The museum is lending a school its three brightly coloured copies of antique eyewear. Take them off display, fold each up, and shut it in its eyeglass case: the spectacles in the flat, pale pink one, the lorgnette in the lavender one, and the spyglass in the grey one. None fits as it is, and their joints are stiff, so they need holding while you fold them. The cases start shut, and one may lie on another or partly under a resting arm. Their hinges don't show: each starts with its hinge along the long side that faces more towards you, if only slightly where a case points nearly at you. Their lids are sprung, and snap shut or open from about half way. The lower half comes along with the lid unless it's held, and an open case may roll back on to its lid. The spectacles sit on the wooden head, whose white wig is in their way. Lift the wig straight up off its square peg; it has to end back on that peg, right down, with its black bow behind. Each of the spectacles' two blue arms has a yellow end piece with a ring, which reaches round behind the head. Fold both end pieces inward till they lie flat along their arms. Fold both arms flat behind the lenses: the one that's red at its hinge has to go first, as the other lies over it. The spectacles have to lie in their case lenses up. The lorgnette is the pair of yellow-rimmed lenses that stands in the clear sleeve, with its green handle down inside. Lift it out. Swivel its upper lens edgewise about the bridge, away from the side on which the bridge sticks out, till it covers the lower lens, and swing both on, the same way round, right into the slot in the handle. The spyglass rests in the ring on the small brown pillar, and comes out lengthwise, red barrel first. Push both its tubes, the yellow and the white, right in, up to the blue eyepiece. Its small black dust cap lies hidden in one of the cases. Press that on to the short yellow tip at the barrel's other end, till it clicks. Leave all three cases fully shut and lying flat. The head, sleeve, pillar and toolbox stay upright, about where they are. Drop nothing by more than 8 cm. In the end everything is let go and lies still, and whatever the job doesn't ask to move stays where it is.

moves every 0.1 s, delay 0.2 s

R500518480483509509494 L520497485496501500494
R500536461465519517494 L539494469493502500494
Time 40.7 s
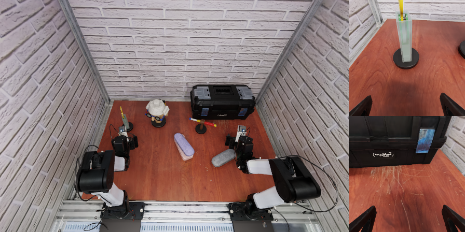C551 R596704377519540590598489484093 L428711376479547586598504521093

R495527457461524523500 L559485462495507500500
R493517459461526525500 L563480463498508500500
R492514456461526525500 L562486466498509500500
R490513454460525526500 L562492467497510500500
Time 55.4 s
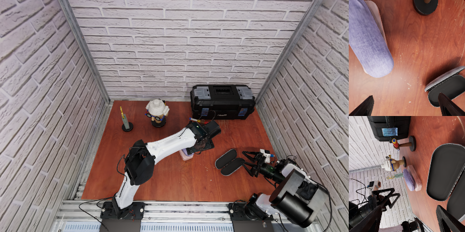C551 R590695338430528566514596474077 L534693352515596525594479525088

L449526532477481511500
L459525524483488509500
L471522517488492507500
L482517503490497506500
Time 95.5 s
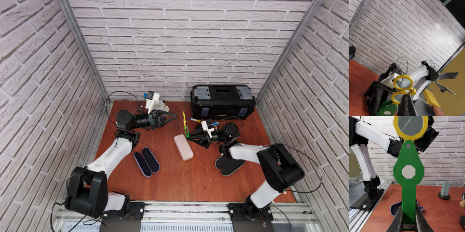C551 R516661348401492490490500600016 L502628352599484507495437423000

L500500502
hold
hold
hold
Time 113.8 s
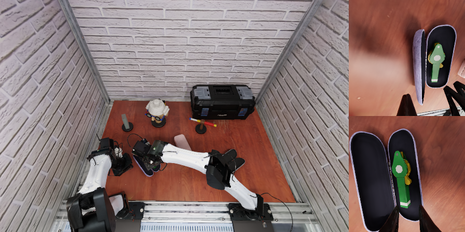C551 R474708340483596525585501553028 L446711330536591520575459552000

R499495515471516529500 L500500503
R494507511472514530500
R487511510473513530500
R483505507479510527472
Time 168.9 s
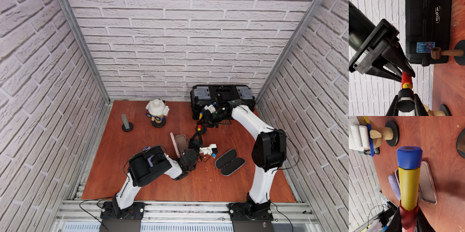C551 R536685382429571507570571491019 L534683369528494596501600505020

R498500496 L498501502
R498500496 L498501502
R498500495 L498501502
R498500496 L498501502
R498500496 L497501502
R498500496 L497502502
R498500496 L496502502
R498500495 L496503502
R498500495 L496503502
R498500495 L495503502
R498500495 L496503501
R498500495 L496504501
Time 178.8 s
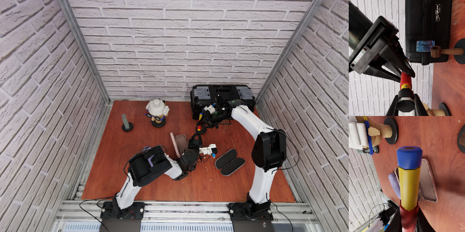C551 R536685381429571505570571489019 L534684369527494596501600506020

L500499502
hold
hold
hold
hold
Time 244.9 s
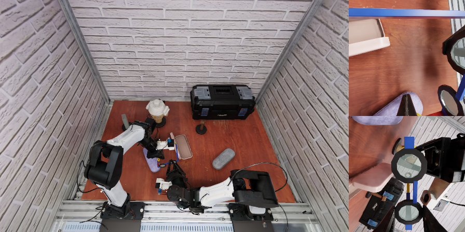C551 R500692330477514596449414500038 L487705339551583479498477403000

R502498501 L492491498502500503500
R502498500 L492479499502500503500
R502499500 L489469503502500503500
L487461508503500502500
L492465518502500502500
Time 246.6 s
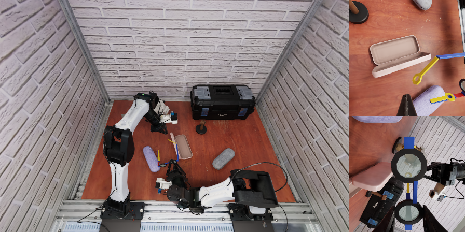C551 R500691330478513597449414501038 L490687368551584482499480402000

L501504499
L501504499
L501503500
L500503500
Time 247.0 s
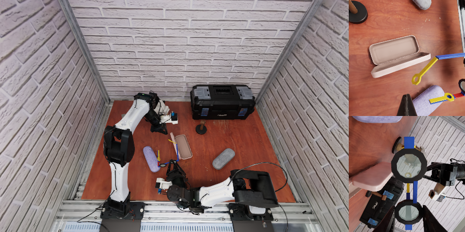C551 R500691330478513597449414501038 L491687368550585482499480402000

L500502500
hold
hold
hold
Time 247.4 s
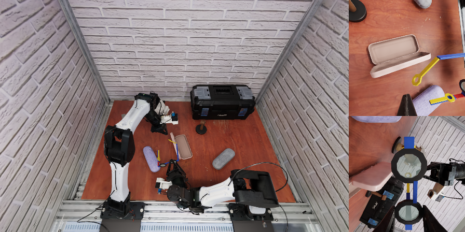C551 R500691330478513597450414501038 L491688368549585482499479402000

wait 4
L507511500
L513522500
L516528500
L517527503
L513520507
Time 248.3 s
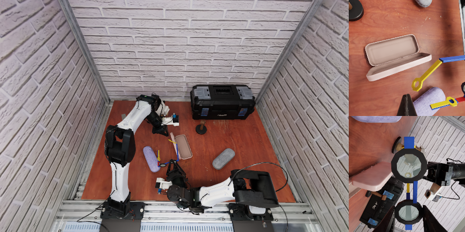C551 R500691330478513597449414501038 L493693366549585479498477403000

L509514508503499499500
L505508507
L503504505
L500503493
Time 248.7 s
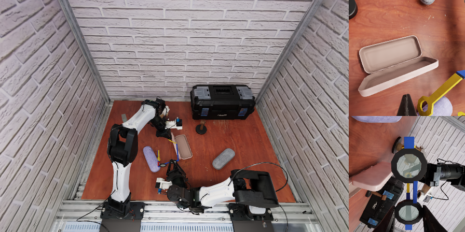C551 R500691330478513597449414501038 L497698366549585480498478402000

L497504481
L496501472
L497490473505500498500
L501481475507500497500
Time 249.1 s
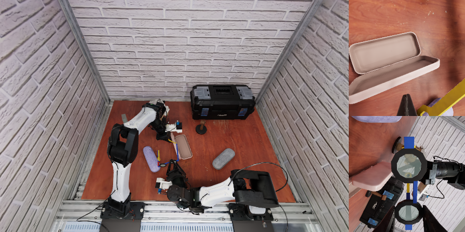C551 R500691330478513597449414501038 L496703362547585476499474404000

L504481475507500497500
L508482474506499497500
L511483473505499498500
L515482477504499498500
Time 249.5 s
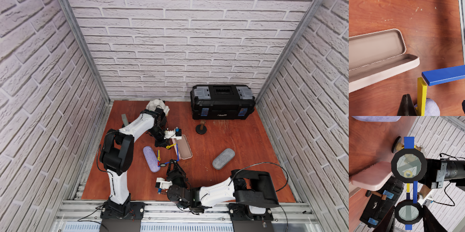C551 R501691330479513597450414501038 L496702350547585478498475403000

L518480480504499498500
L519480486504498498500
L518480490503498498500
L514482496503497498500
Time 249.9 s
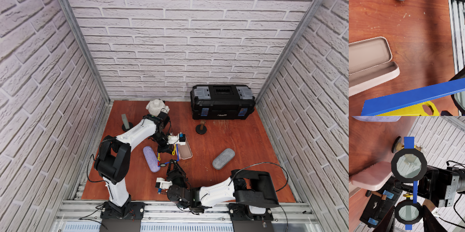C551 R501691330479513597450414501038 L500699343547585478497476403000

L510484501503497497500
R499502500 L507484504504498497500
R498502500 L507484504505499496500
R498502500 L507484505505500496500
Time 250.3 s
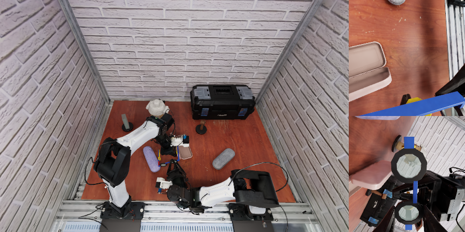C551 R501691330480513597450414501038 L503698340546586477500474403000

R498501500 L507484505506500495500
L496477504506500495500
L486471504506500495500
L477465505505501496500
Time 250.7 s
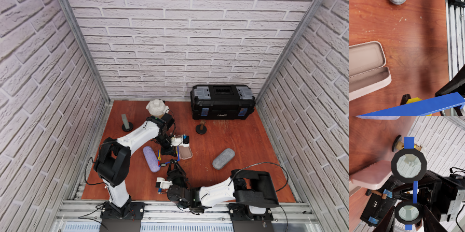C551 R501691330480513597449414501038 L503697340546586478500475403000

L471463506504501496500
L467473508502502497500
L464482507501502498500
L463494508500503498500
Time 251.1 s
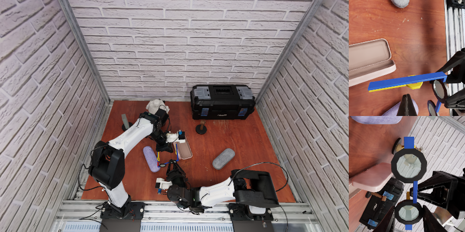C551 R500691330478514596450414500038 L497690343548586482501479402000

L464501510500504498500
L473504508500504498500
L481506507500504498500
L490503502500504498500
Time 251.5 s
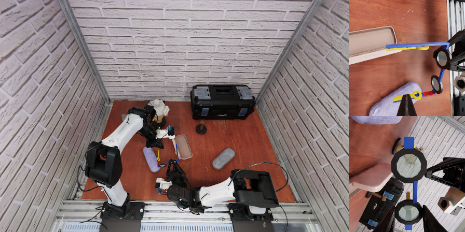C551 R500691330477514596450414500038 L484689348548586483502479402000

L495500501500503498500
L497499499
hold
hold
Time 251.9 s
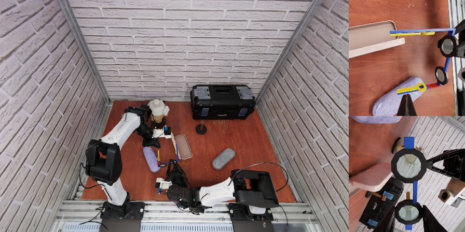C551 R500691330478513597450414500038 L482690348548586482499480402000

hold
hold
hold
hold
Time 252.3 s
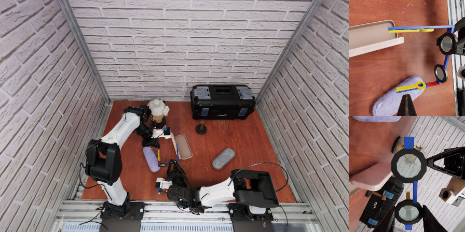C551 R500691330479513597450414500038 L481690348548586482499480402000

hold
hold
hold
hold
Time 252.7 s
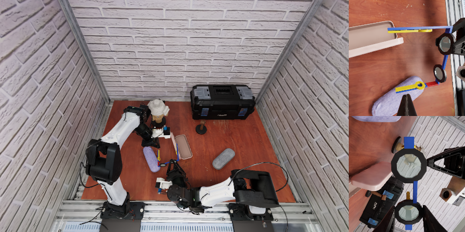C551 R500691330479513597450414500038 L481689348549585481498479402000

L488511496
L476521492
L470528488
L471526488501501500500
L480516492504503500500
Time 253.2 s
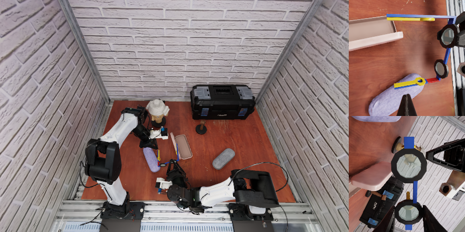C551 R500691330479513597450414500038 L477693347549584479500476403000

L485510495505503501500
L491505497505503501500
L495502497505503502500
L503511497504502502500
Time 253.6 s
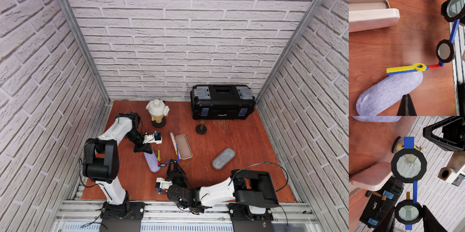C551 R500691330479513597450414500038 L471699344551583478500474403000

L509522496503501502500
L513528496503501502500
L515528498503500502500
L512522502503499502500
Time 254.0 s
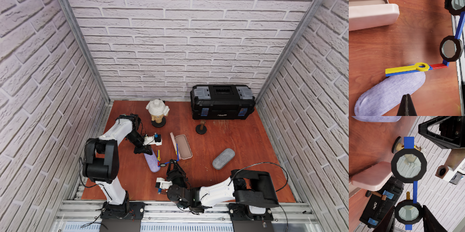C551 R500691330479513597449414501038 L471703344550584478498476403000

L508519503502499502500
L504513502
L502510499
L510502498
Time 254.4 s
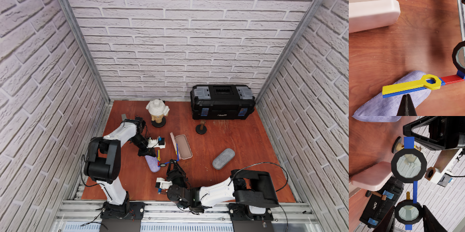C551 R500691330479513597449414501038 L475708344550584480498478402000

L520496499
L528490499
L530485502
L529484497
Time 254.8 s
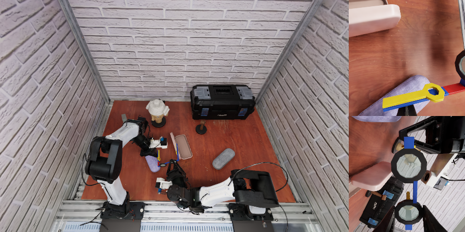C551 R501691330479513597449414501038 L480708344549585480496479402000

L528484492499497501500
R498501499 L526484485499497500500
R498501499 L525481482501497500500
L522480478502497499500
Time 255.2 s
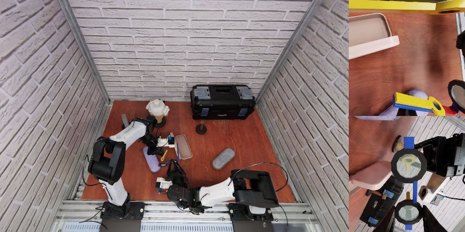C551 R501691330479513597449414501038 L488705343548585478496477403000

L520482475502497499500
L514489473501497499500
L510494474500497500500
L505497480500497500500
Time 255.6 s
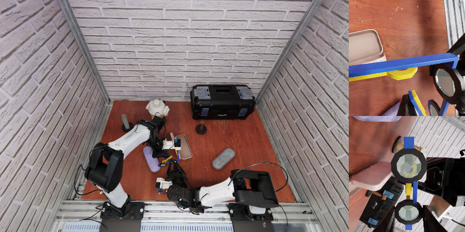C551 R501691330479513597449414501038 L495699337548585480496479402000

L503497486501497500500
L502498492
L501499493
L501500493
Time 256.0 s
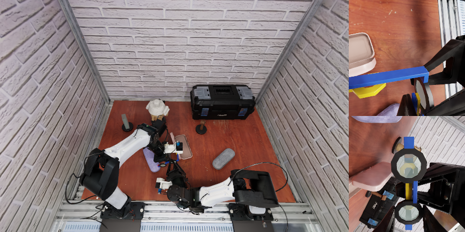C551 R500691330478513597449414500038 L497698332549585480498478402000

L500500493
L493491499
L487481505
L485469509
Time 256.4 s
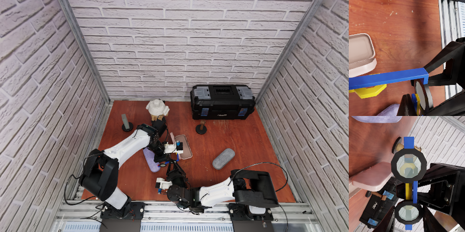C551 R500691330478513597449414500038 L497698332549585481499478402000

L487460512
L503462517
L516469520
L528478524497501501500
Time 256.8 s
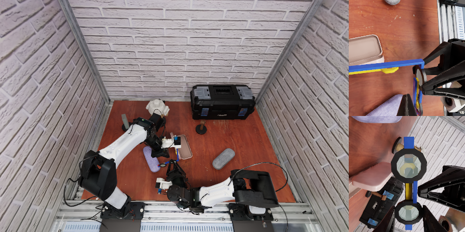C551 R500691330478513597449414500038 L494688336550585483500480402000

L535483526497501501500
L530487520497500501500
L522490515498499501500
L510495507497498502500
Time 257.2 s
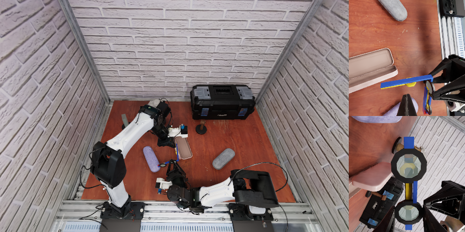C551 R500691330478513597449414500038 L503679345550585482497481402000

L504499502498498502500
L501501501
L501502501
L501502502
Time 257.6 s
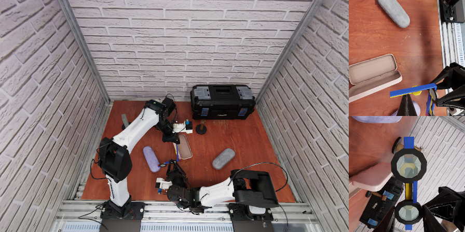C551 R500691330478513597449414500038 L507677348550585481498480402000

L502502502
L502502503
L501502503
L501501503
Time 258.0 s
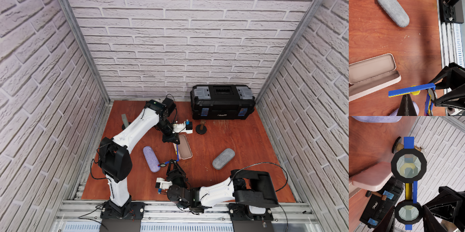C551 R500691330478513597449414501038 L507677347549585481499478402000

L500500503
L500500503
L500500502
hold
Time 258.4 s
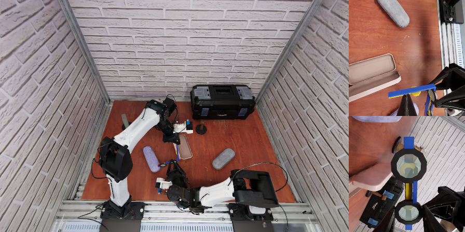C551 R500691330479513597449414501038 L507677348549585481499478402000

hold
hold
hold
hold
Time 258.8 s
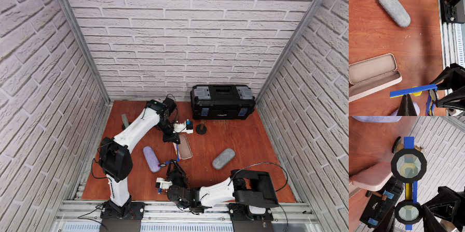C551 R500691330479513597449414501038 L507678348549585481499479402000

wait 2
L506511500
L513522499
L516529498
L515532499
L511525502
L508518503
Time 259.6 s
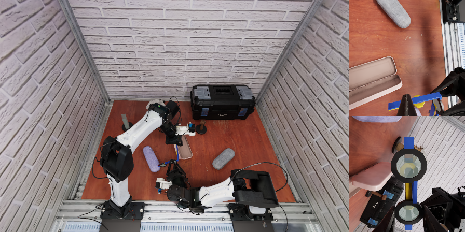C551 R500691330479513597449414501038 L511683347549585481498479402000

L504511502
L502507501
L489513499
L478519497
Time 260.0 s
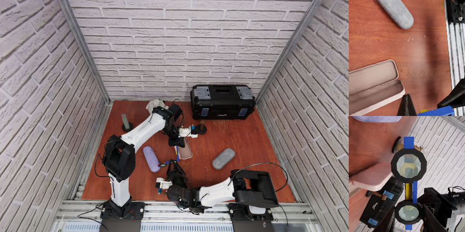C551 R500691330479513597449414501038 L514687348550585482499481402000

L469523492
L466517493
L469509488503501497500
L472505483504502497500
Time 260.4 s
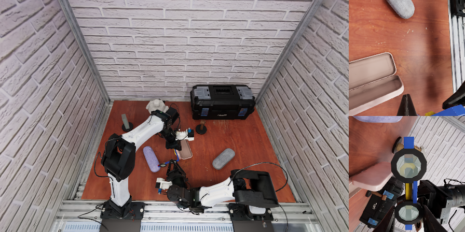C551 R500691330478513597449414501038 L507696346547586479501475403000

L477504475503502497500
L481503471502502497500
L486501469502502497500
L490499471501502497500
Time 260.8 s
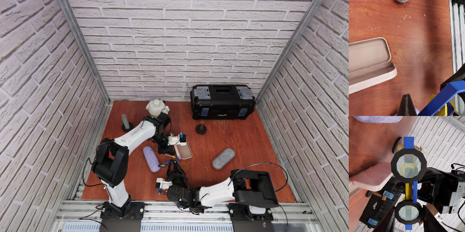C551 R500691330478513597449414501038 L499698341547586480501477403000

L495497477
L498497482
L499497487
L499497490
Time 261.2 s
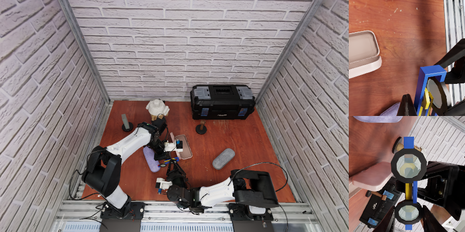C551 R500691330478513597449414501038 L496699335548586481500479402000

L499497491
L499497491
L493488497
L488480503
L482470506
L480463509
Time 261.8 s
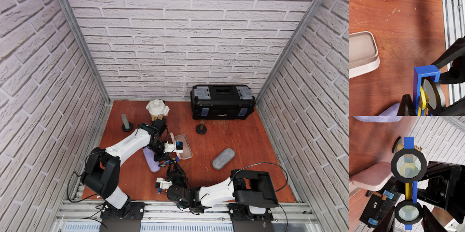C551 R500691330479513597449414501038 L496698334548586481499479402000

L480466508
L481472506497502499500
L485482504496502500500
L489490504495502500500
